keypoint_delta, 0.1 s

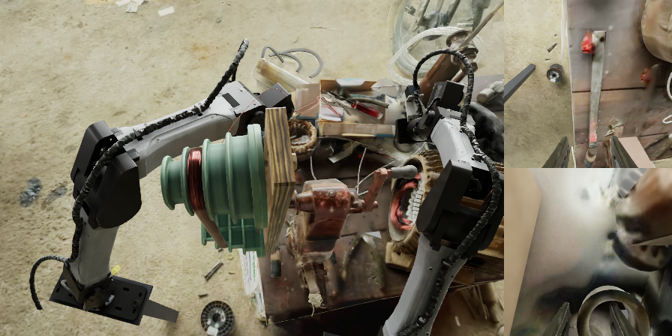R 428 774 519, 5 86 51, 99 -9 6, 38. L 13 690 350, 14 99 -4, 98 -13 18, 42. Camera 790, 0 89 46, 100 0 0

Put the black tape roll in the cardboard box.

R500500500504499500495500500 L502503500501501501492500500
